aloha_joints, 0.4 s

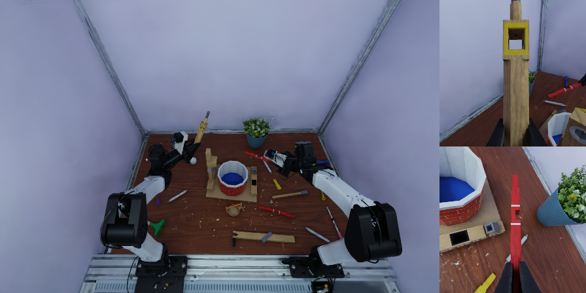R joints 9 87 59 -16 -24 -52, 396 -176 169, 59 49 -65, 80 -44 39, 11. L joints -1 93 49 44 48 3, 432 175 270, 65 -76 2, -75 -65 -6, 24. Camera -104 50 895, 64 3 -77, 1 -100 -3
[-0.022, 1.622, 0.861, 0.773, 0.842, 0.048, 0.26, 0.149, 1.515, 1.031, -0.286, -0.414, -0.901, 0.11]

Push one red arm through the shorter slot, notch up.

[-0.022, 1.622, 0.861, 0.773, 0.842, 0.048, 0.00, 0.405, 1.421, 1.020, -0.183, -0.076, -0.796, 0.00]
